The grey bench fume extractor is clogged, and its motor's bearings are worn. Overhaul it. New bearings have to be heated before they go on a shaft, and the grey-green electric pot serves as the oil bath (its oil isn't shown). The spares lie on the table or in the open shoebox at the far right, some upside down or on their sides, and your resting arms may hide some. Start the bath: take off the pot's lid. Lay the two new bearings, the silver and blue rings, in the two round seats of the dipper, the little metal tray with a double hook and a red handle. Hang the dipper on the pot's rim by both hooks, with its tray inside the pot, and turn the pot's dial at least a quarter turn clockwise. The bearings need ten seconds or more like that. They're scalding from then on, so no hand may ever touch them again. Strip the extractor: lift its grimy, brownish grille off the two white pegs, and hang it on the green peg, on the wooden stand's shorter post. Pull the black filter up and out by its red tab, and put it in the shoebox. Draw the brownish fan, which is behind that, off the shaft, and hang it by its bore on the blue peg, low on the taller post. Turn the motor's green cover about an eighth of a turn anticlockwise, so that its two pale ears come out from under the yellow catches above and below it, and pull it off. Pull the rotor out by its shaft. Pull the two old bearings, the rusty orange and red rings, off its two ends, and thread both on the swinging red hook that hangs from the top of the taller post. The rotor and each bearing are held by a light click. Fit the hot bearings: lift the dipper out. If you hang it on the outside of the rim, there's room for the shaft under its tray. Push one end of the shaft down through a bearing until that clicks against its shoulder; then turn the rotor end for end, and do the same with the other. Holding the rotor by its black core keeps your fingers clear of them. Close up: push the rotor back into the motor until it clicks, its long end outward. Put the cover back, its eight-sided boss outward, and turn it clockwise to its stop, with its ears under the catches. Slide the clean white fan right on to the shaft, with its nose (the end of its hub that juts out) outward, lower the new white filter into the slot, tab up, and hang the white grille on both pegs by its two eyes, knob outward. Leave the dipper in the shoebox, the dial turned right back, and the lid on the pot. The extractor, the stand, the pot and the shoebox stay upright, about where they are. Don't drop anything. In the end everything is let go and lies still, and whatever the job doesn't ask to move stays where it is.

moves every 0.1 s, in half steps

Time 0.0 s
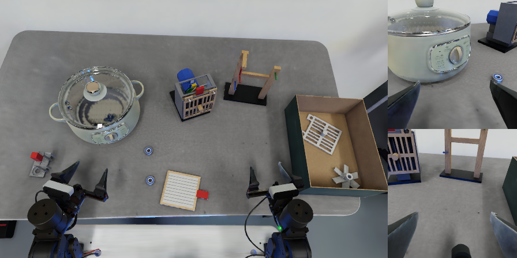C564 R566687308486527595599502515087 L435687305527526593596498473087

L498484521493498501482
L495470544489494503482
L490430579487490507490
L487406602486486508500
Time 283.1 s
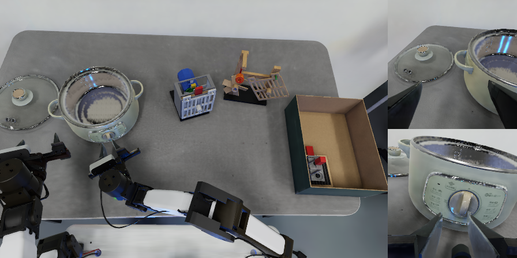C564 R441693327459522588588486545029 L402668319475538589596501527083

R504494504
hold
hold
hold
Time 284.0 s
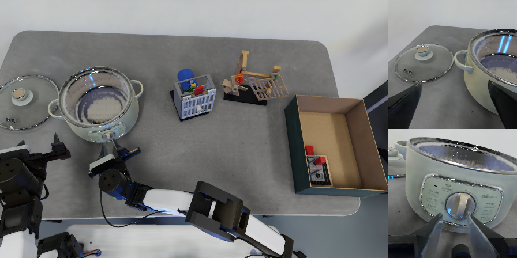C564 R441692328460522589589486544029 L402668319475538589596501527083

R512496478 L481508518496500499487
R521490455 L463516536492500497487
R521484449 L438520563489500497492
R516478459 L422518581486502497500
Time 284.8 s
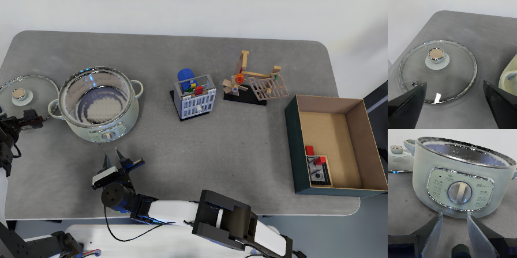C564 R445691319460522589588484544029 L375676345476554581596501528070

R501492501 L419546581482502495500
R501492501 L422558578480502494500
R501494501 L437564561483502494500
L453564546486502494500
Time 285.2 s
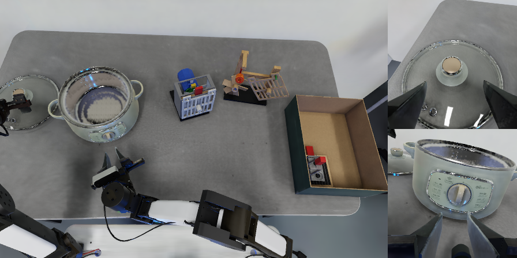C564 R445690319460522589589485544029 L361685359478563575596501528070

L474554534490502496500
L485542528
L493532524
L497528523
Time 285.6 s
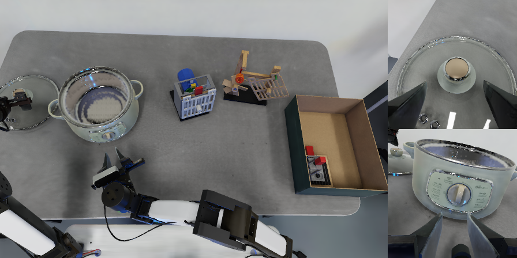C564 R445690319460522589589485544029 L358692365479565573596501527070

L500518514
L501512507
L501508501
L501508501
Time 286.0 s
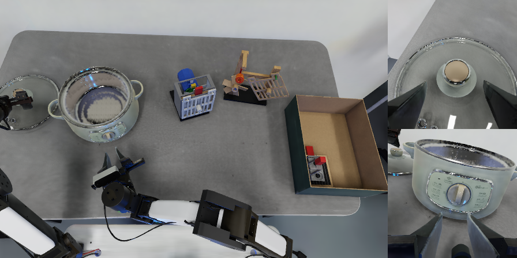C564 R445690319460522589589485544029 L357692366479565573596501527070

L501510501
L503510500
L503508500
L501504499
L501504499
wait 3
L498518513
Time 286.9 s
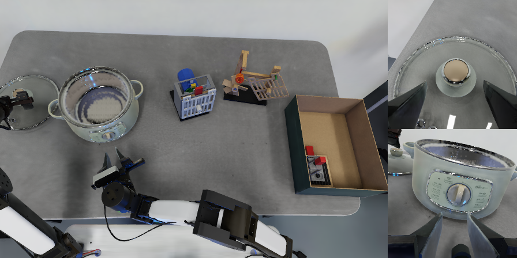C564 R445690319460522589589485544029 L357694366479565573596501527070

L495534527501500501500
L491538537
L485528542
L487514535
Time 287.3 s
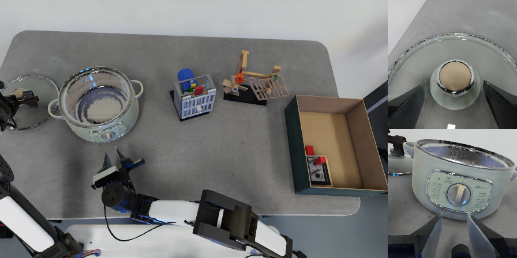C564 R445690319460522589589485544029 L356701372479566572596501526070

L491510525
L494502514
L496496507
L499494504503500500460
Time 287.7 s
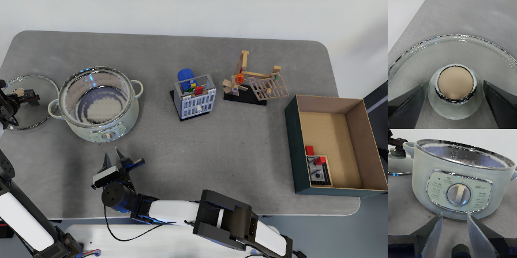C564 R445690319460522589589485544029 L356703374479565573596501527064

L499494504503500500460
L499494504501500501460
L499498501500500500460
L499498501500500500460
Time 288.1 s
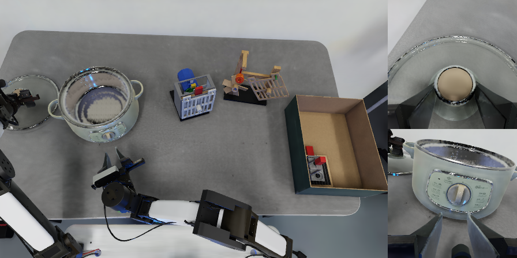C564 R445690319460522589589485544029 L356702374479565573596501527045

L499498501500500500460
hold
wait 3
L500476500
L500452500
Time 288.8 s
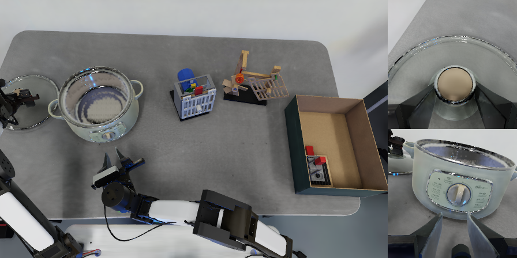C564 R445690319460522589589485544029 L356702374480567572596501527045

L500422508
L495392521506500503490
L499356545511502506490
L509334561515504507490
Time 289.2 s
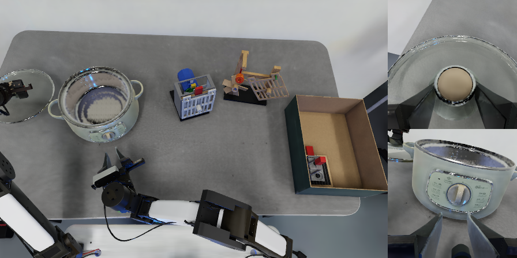C564 R445690319460522589589485544029 L356688377480570569596500527045

L539336554514508506490
L564356541510512504490
L592386517504514501490
L606392503507514502490
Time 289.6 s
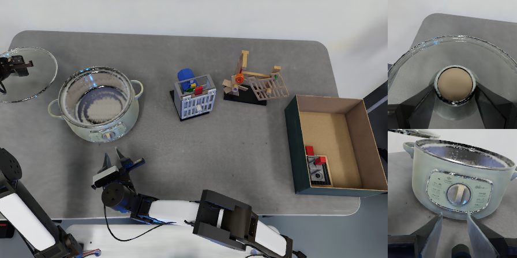C564 R445690319460522589589485544029 L368669382485570570598500520045

L618402492511514503490
L620408486514514503490
L623428478513516504490
L624446472511514503490
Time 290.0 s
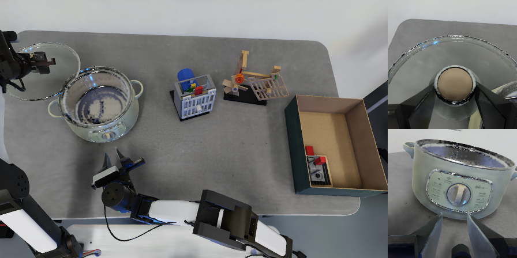C564 R445690319460522589589485544029 L392660378493570571599500510045

L624458470511514503490
L622460468514514503490
L619464468516514502490
L618468467517512500490
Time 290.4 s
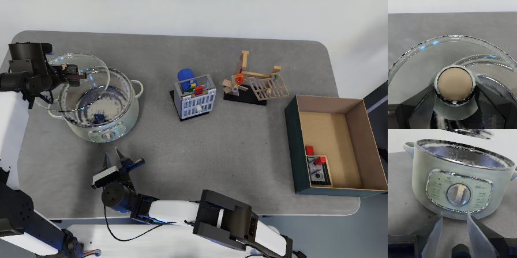C564 R445690319460522589589485544029 L416660368500572570600500500045

L598478469517510500490
L581486472517508500490
L543492489518502502490
L517494503518498502490
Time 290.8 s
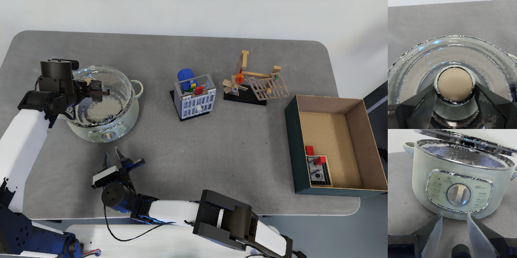C564 R445690319460522589589485544029 L430666361504572569600500494045

L500490514520496500490
L497488517518498502490
L500474517518500499490
L500462517518500499490
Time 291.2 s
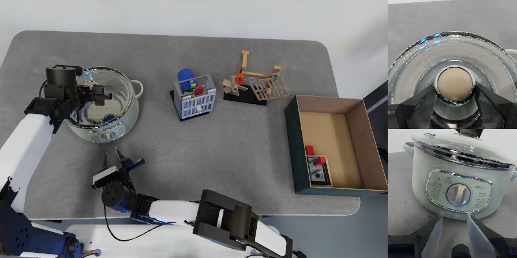C564 R445690319460522589589485544029 L430670361504571570600500495045

L500462514517498500490
L498462516517498500490
L498462516516498499490
L498462516516498499490
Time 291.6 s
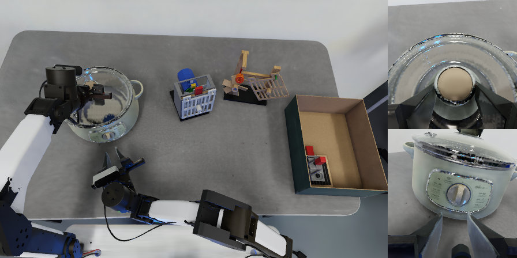C564 R445690319460522589589485544029 L430669362503570571600500495045

L498468513514500500490
L500478508508500500490
L499488504
hold
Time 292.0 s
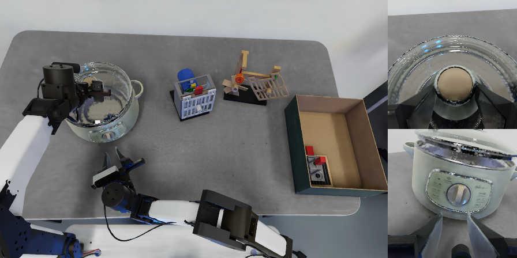C564 R445690319460522589589485544029 L430666363503566575600500495045

hold
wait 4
L501506499
L501512499
L501518499
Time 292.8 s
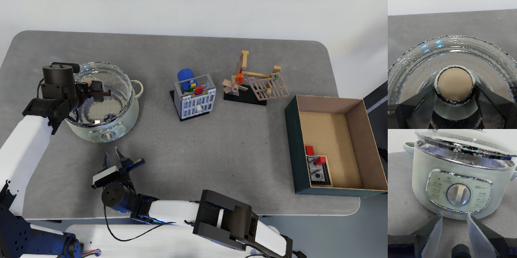C564 R445690319460522589589485544029 L430666363503566575600500496045

L501518499
L501516501
L501516501
L501518501
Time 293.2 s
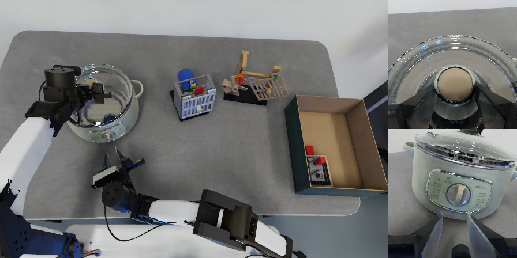C564 R445690319460522589589485544029 L430669363503566575600500496045

L500522500
L501522501
L501522501
L501522501
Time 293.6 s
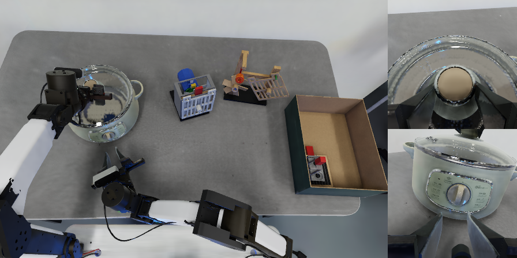C564 R445690319460522589589485544029 L430670363503565576600500495045

L501522499
L503520497
L501520496
L501520496
L501520496
L501520496
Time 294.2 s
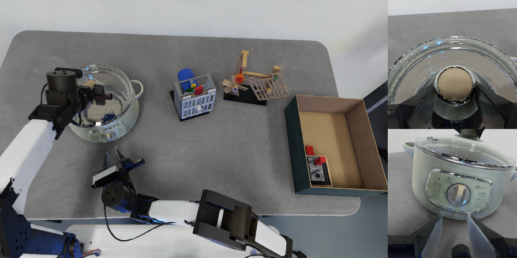C564 R445690319460522589589485544029 L430670364503564577600501495045

L501518496
L500516494
L500500500500500500490
hold
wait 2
